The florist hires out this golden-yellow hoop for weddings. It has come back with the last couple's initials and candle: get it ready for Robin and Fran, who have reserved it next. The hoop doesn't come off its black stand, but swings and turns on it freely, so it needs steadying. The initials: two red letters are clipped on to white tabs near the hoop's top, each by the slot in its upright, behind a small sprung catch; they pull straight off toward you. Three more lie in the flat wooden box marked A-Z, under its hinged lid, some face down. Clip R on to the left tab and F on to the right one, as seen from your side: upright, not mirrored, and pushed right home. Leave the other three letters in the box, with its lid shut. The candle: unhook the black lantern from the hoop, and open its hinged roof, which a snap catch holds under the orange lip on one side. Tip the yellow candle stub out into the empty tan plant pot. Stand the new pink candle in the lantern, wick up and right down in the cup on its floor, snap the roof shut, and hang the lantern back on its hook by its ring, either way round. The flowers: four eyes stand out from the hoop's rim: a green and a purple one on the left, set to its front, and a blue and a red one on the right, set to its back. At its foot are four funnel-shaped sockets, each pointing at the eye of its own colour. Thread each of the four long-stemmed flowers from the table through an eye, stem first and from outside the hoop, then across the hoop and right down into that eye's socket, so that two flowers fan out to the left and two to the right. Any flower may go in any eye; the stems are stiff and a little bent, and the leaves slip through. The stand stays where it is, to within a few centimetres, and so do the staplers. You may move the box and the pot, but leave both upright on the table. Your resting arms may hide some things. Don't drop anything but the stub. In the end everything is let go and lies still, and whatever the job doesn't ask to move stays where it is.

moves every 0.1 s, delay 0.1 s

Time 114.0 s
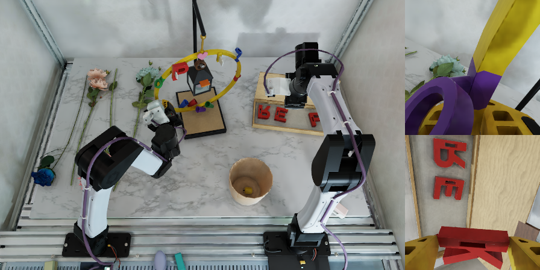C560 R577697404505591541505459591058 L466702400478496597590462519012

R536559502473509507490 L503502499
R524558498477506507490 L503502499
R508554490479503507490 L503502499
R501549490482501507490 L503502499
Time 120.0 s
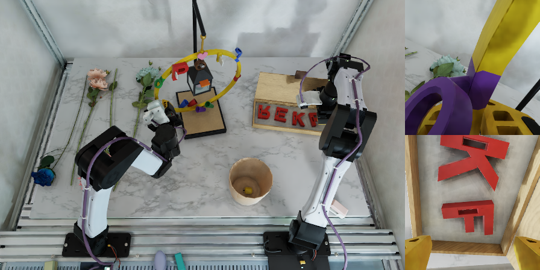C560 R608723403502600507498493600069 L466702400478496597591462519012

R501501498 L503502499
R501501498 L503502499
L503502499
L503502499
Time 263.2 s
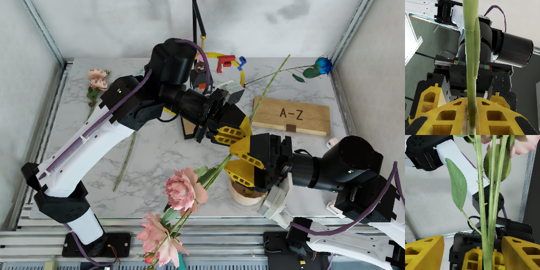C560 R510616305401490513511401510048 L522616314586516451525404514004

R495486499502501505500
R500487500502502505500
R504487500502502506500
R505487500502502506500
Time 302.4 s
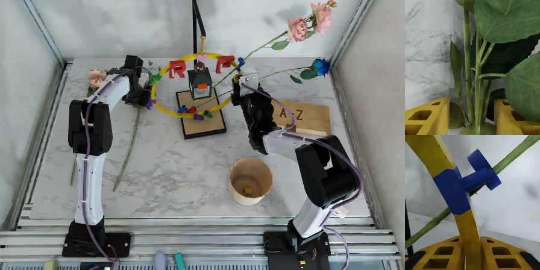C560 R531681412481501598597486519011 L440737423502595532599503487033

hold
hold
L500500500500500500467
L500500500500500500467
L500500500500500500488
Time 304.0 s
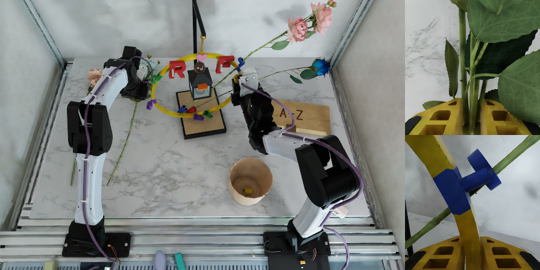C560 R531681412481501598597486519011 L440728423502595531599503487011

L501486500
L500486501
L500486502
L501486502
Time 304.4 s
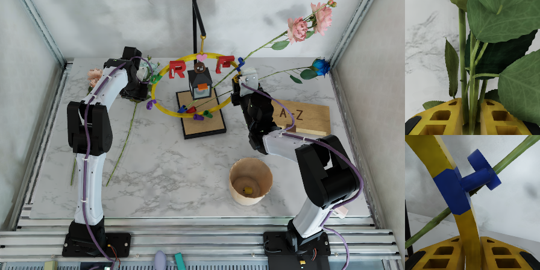C560 R531681412481501598597486519011 L440728422501596529599503487011

L501486503
L501486503503500499490
L501486504503500499490
L502487503503500499490
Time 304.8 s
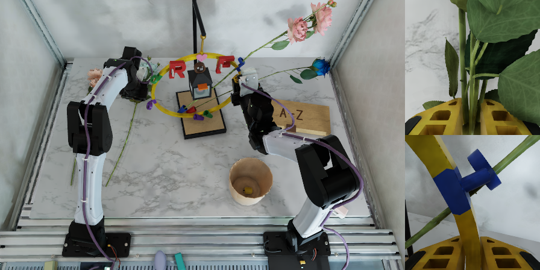C560 R531681412481501598597486519011 L440728422501596529599503487011

L501490503
L501495501
hold
L501503500
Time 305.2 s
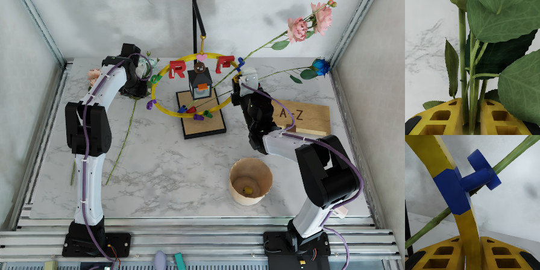C560 R531681412481501598597486519011 L440724423502595532599503487011

L500503500
L500503500
L500503500
L500503500
L500503500
L500503500
L500503500
L500502500
L500502500
L495480492503496501490
L490457484506492501490
L486436477510489501490
L483420476514488501490
L481420476516486501490
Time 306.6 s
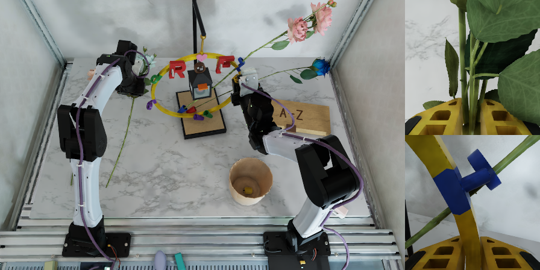C560 R531681412481501598597486519011 L439712419503593537600501491011

L479430474515485501490
L478440473514484501490
L478443475515484500490
L478440476518483499490
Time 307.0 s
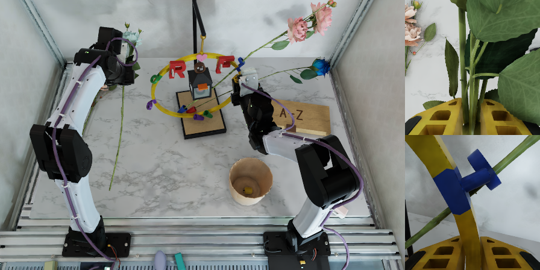C560 R531681412481501598597486519011 L436686411500584554600499501011

L477436478520482498490
L477432479523482497490
L477430482525482496490
L477431482527482494490
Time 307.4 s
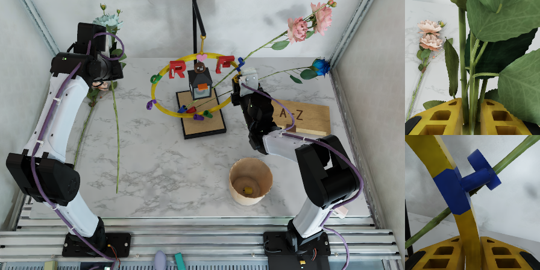C560 R531681412481501598597486519011 L432667403497574567599495511011

L477430484528482493490
L477429484529482492490
L476426484530482491490
L476425482531482491490
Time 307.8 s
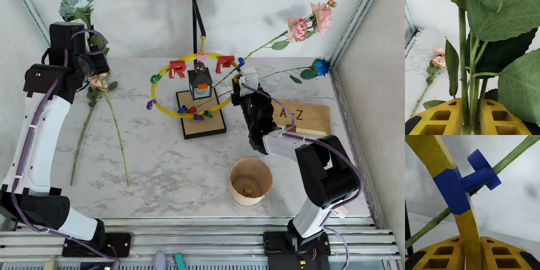C560 R531681412481501598597486519011 L427643393492554584596482521011

L475423481532482490490
L475419478534482489490
L474416476535483489490
L474411473537484488490
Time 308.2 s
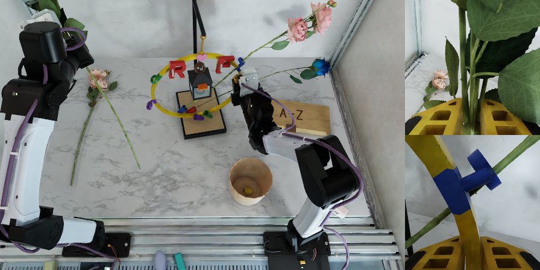C560 R531681412481501598597486519011 L422626387485536592591469526011

L473409470538484488490
L473407468539485489490
L473407466539485490490
L476413473537486491490
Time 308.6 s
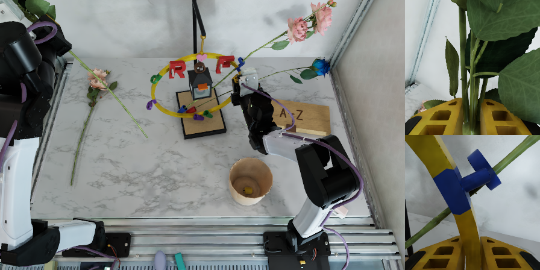C560 R531681412481501598597486519011 L416600377476505597584451523011

L479420480534488492490
L482445499525490494490
L485468519516492495490
L488492534507494497490
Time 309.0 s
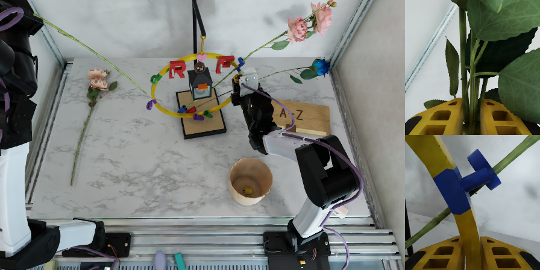C560 R531681412481501598597486519011 L411578370468478592579441514011

L489504538503495498490
L492503526503496498490
L495496512505497498490
L496493506506498498490
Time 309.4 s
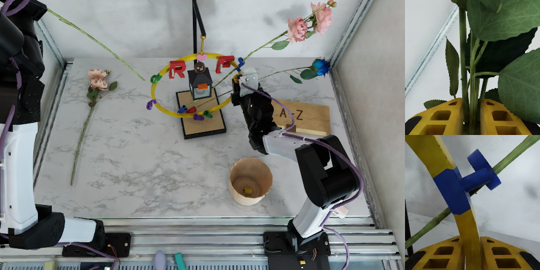C560 R531681412481501598597486519011 L409580380464479591579441518011

L496494505505498498490
L496495505505498498490
L496496506504498498490
L496497506503498498490
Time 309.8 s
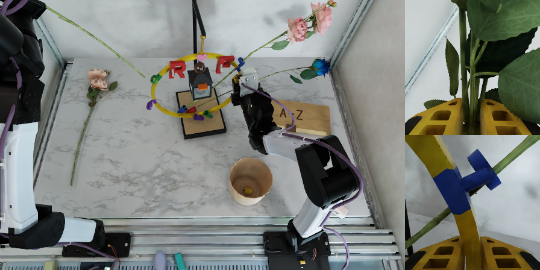C560 R531681412481501598597486519011 L409579379464478591578440517011

L497500506
L498501504
hold
L498499498
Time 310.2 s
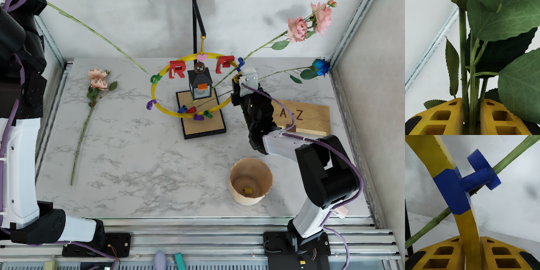C560 R531681412481501598597486519011 L409579382463476590577439516011

hold
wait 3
L505505501499502501490
L508509504498503501490
L509509504498503501490
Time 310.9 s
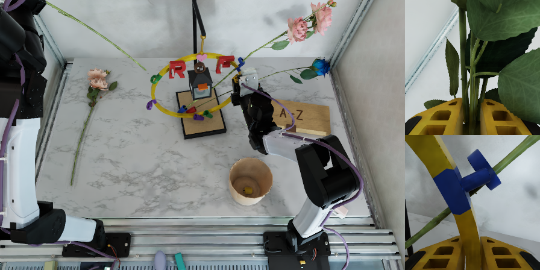C560 R531681412481501598597486519011 L409579382462476589577439516011

L509506503498503500490
L508503501
L510503502499503500490
L509503502
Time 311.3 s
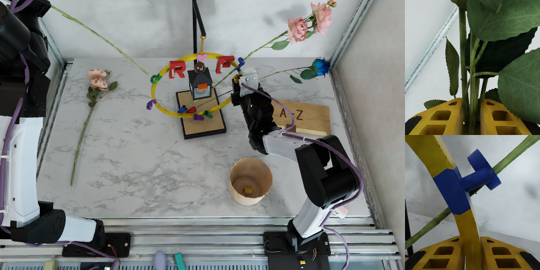C560 R531681412481501598597486519011 L409582383463478590577439517011

L508505504498503501490
L508506506498502501490
L509508508497503501490
L509509509497503500490
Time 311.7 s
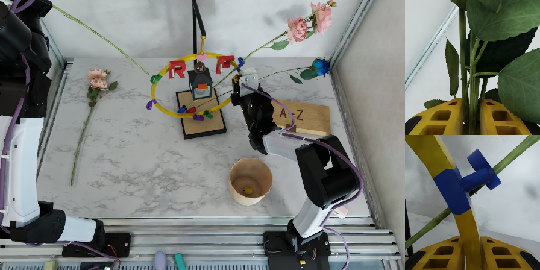C560 R531681412481501598597486519011 L410582384463478590578439517011

L508508509497502501490
L508508508497502501490
L508508508497502501490
L507507507498502501490
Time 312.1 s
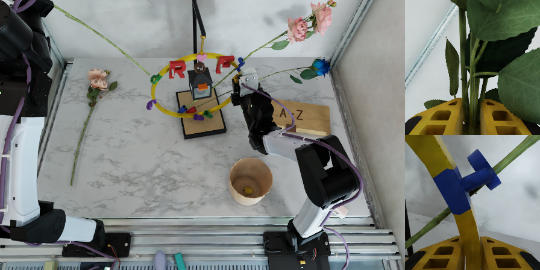C560 R531681412481501598597486519011 L410582384464479591578439517011

L507507507498502501490
L506507506
L504503504
L502501501
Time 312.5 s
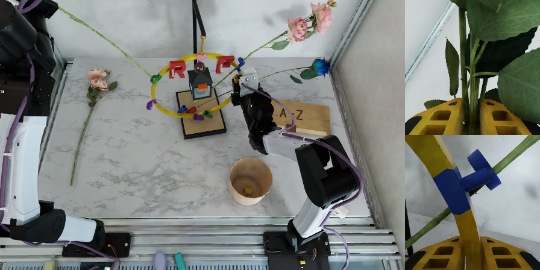C560 R531681412481501598597486519011 L412584385465480592578440517011

hold
hold
hold
L499498499
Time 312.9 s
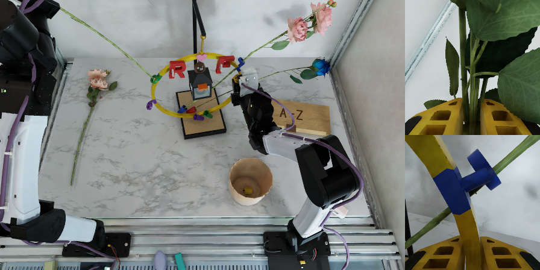C560 R531681412481501598597486519011 L412584386465480592578440517011

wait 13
L502500501
L504501502499501500490
L504502503
L505503505
L506504506499502500490
L507504507
L507506507498502500490
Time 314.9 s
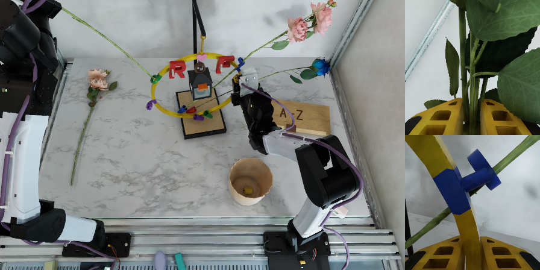C560 R531681412481501598597487519011 L413584386466481592578440516011

L508509507
L509516505
L510524504499500499490
L513532500
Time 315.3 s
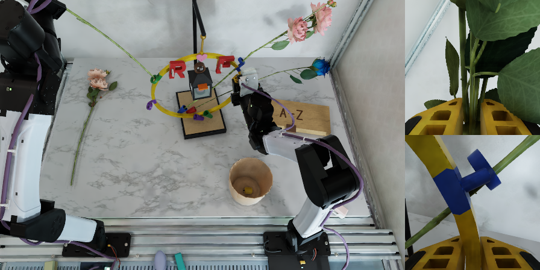C560 R531681412480501598597487520011 L416588389468482593579441516011

L513530492503498498490
L512525486506497498490
L511524485507496498490
L511523487507495498490
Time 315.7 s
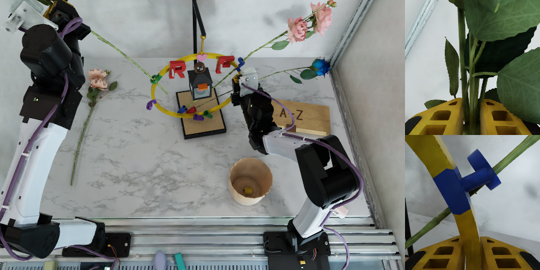C560 R531681412480501598597487520011 L423602390470485594579441516011

L511525489507495497490
L511526490506495497490
L511526490506494497490
L511523489507494496490
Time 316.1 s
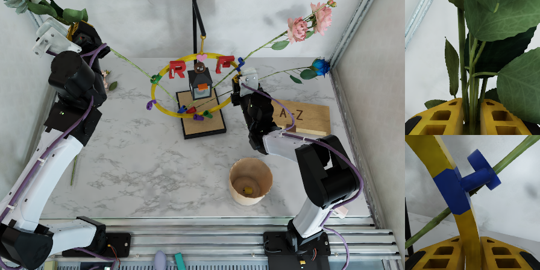C560 R531681412480501598597487520011 L429614389469483594579441515011

L512523490507494496490
L512523490507495496490
L513525492506495496490
L516527495505495497490
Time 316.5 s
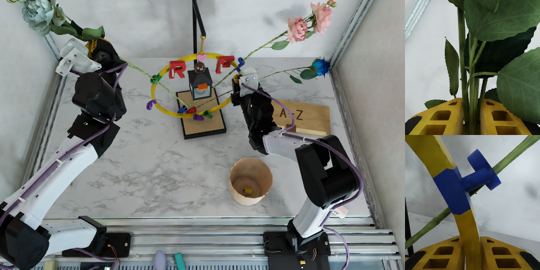C560 R531681412480501598597487520011 L436624387467480592578439514011

L518529499503495497490
L512524500501496498490
L509521500501496498490
L507518499501496498490
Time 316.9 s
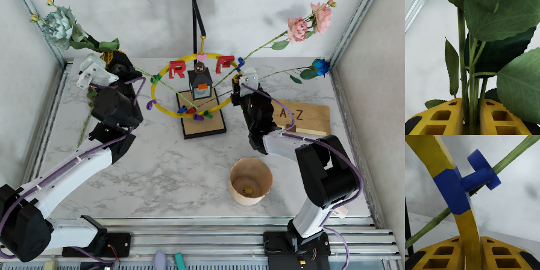C560 R531681412480501598597487520011 L442632387465477591577437514011

L510520500500497499490
L510519501
L509517501
L508515501
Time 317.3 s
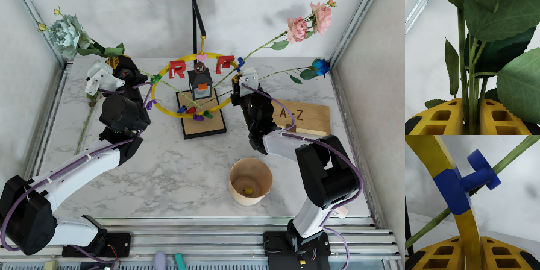C560 R531681412480501598597487520011 L444635387463476590576436515011

L509516501
L509515502
L509515502
L509515502
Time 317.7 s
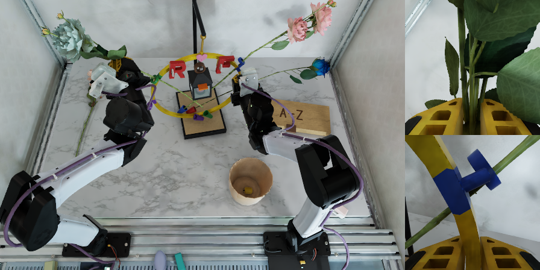C560 R531681412480501598597487520011 L445637387461476589575436515011

L510517503
L510516503
L508514503498501501490
L506512502498501501490
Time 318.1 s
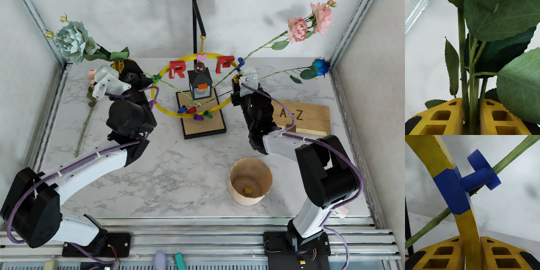C560 R531681412480501598597487520011 L447638387461475589575435515011

L506511502498501501490
L506510502497501502490
L506510502497502502490
L505510502497501502490
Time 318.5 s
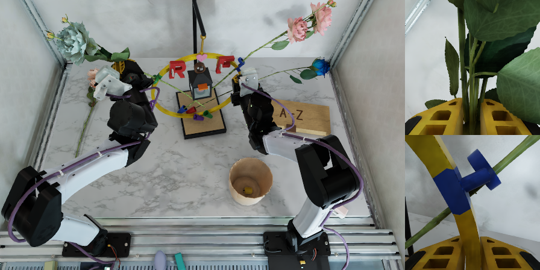C560 R531681412480501598597487520011 L447639387461475589575435515011

L503508502498501501490
L502506502
L501503501
L501502501
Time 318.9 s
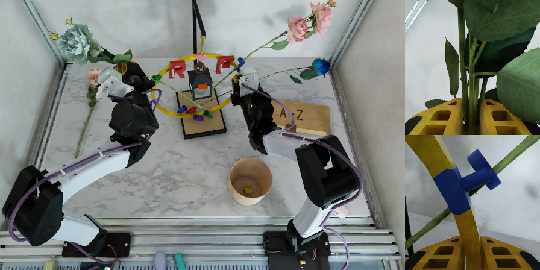C560 R531681412480501598597487520011 L448641387461476589575436516011

hold
hold
hold
hold
